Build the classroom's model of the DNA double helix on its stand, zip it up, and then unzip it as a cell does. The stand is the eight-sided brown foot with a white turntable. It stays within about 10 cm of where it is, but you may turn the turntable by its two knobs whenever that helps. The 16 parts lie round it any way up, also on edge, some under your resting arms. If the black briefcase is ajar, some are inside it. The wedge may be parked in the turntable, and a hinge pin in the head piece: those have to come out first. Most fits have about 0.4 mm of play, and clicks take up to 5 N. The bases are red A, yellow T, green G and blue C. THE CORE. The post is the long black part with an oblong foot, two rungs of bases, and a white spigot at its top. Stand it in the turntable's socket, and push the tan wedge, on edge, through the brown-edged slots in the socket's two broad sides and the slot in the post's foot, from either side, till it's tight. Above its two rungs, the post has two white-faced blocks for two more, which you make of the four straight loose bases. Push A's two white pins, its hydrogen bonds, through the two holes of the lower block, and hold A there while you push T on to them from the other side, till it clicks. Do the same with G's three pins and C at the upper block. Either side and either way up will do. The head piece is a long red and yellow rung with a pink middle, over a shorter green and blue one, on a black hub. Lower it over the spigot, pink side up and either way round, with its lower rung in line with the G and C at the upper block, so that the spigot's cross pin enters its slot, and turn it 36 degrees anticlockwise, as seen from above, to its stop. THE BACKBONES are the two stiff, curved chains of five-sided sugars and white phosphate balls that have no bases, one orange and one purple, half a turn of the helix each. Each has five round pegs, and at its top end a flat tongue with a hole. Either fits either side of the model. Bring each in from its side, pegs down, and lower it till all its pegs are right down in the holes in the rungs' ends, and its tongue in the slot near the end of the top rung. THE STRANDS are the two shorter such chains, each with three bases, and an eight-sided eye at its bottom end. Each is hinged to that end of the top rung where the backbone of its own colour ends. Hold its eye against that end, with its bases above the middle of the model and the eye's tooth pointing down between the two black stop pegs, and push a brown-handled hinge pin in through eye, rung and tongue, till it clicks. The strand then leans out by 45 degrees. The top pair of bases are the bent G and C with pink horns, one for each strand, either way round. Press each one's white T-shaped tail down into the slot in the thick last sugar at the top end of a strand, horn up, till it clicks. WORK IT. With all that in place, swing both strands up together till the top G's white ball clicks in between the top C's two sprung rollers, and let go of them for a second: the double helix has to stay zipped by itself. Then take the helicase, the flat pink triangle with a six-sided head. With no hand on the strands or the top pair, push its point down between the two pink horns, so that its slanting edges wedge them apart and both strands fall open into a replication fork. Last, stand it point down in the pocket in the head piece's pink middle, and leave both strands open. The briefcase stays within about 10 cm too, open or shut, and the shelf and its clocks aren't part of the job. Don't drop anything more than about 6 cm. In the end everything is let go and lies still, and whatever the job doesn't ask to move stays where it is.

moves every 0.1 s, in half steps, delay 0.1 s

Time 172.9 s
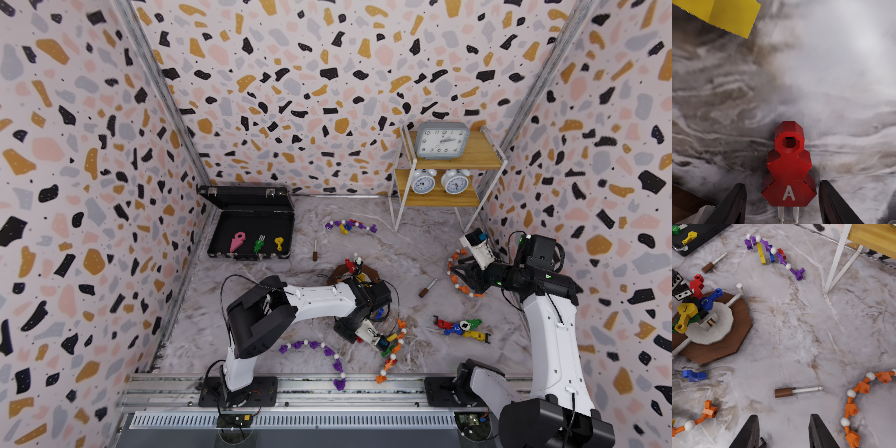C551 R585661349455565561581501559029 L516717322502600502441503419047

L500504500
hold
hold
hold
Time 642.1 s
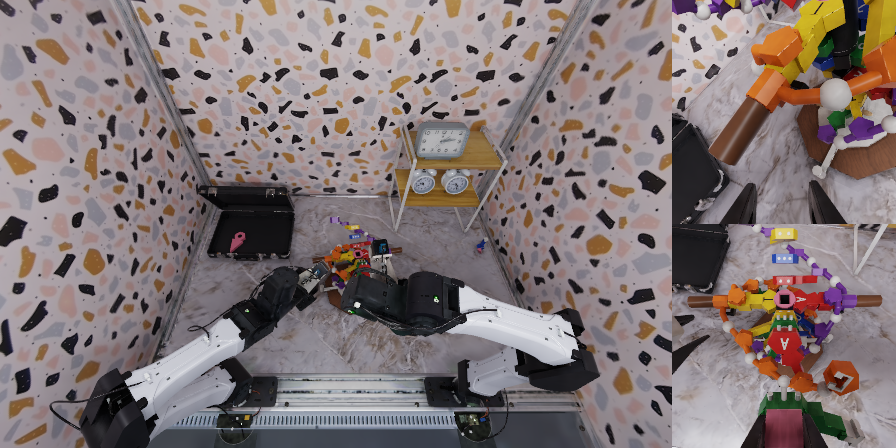C551 R525646329490572569599500515019 L489676348543549576566541437034

R496490516506502503490 L514476500514494488500
R493492509506500503490 L514476500514494488500
R493492507506500503490 L516474500514494488500
R493492507506500503490 L516472498514494486500
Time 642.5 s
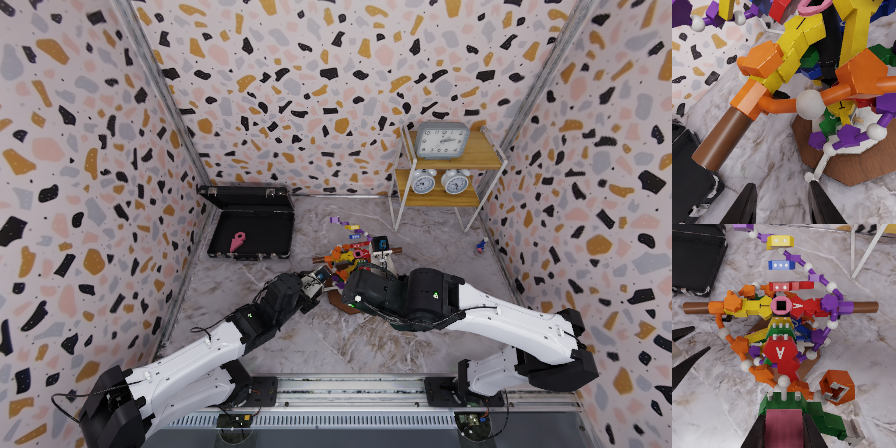C551 R525646330490571569599499515019 L491676347545546577566541437034

R493492507506502503490 L517472496514494484500
R495494507 L510474499512492486500
R495496505 L503474507512492488500
R495498503 L498474512509492491500
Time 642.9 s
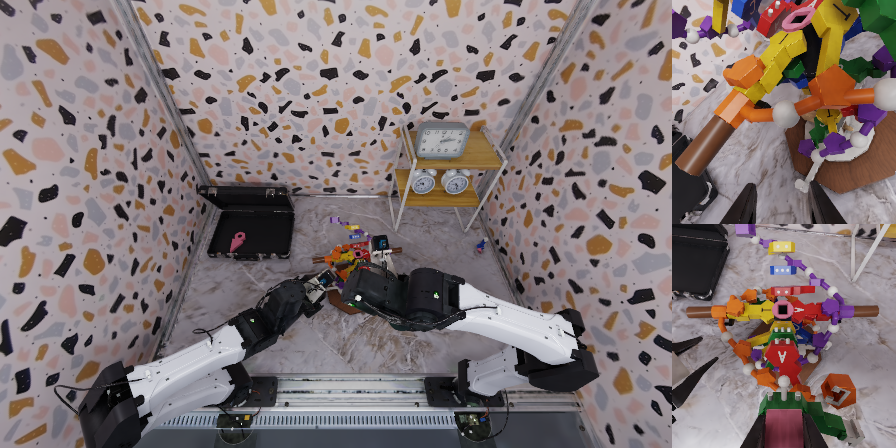C551 R525645330490570571599500515020 L494676345547542578567540438034

L499476510509492491500
L499478510507494493500
L499478508507494493500
L499482506507496495500
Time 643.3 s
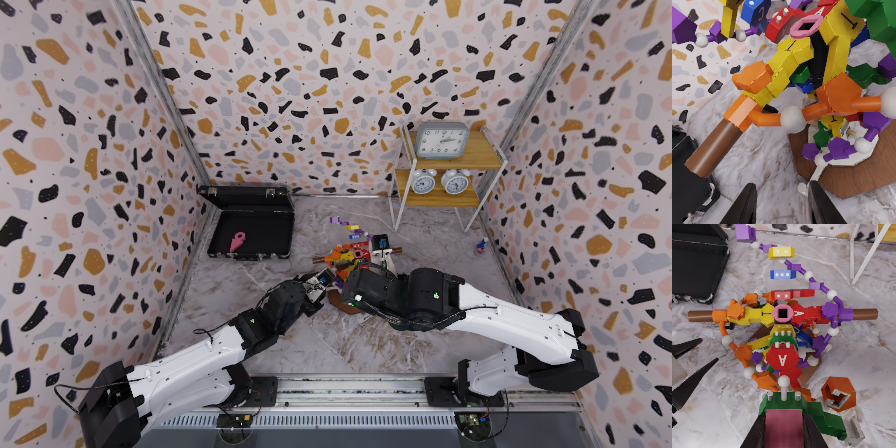C551 R525645331490569571599500514020 L494675345546540579569540440034

L499486504505496497500
L502492502
hold
hold
